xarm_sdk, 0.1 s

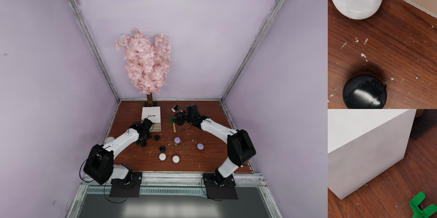R 386 -21 175, 45 69 -57, 83 -55 0, 47. L 247 216 83, 26 9 -96, 49 -87 5, 70. Camera -116 50 876, 64 2 -77, 1 -100 -1
right.set_servo_cartesian([385.6, -20.9, 174.8, 180.0, -55.3, 56.6])
right.set_gripper_position(460)
left.set_servo_cartesian([247.5, 215.8, 83.4, 176.9, -15.6, 30.1])
left.set_gripper_position(681)

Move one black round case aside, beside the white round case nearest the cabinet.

right.set_servo_cartesian([385.6, -20.9, 174.8, 179.9, -55.3, 56.7])
right.set_gripper_position(451)
left.set_servo_cartesian([226.7, 221.5, 64.6, 180.2, -10.0, 30.4])
left.set_gripper_position(692)
